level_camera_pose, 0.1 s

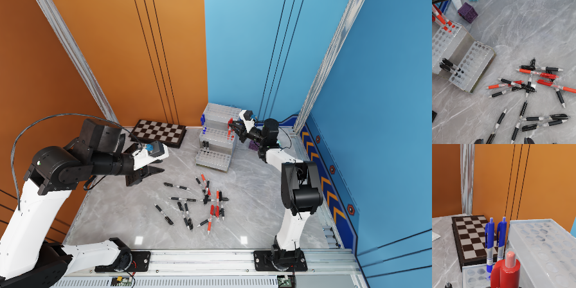R 75 600 629, -82 -1 57, 57 -12 82, 15. L -170 473 314, 63 68 39, 26 29 -92, 28. Camera 878, 0 76 65, 100 0 0
R519650407418499557557488582015 L457618329563568539526529408028

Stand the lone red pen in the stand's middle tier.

R518654407417500556556490582000
